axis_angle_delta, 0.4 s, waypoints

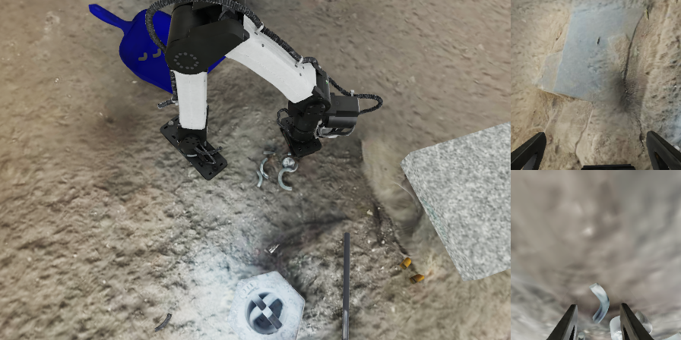R -187 -212 13, 3 -1 -100, 41 91 0, 39. L 280 439 309, 46 -2 -89, -2 -100 1, 94. Camera 151 -13 772, -27 -28 -92, -72 69 0

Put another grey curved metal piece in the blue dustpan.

right position: -0.1 0.0 -0.1; rotation: 0.14 0.98 -0.11 0.5; gripper: 0.0
left position: 0.0 0.0 0.0
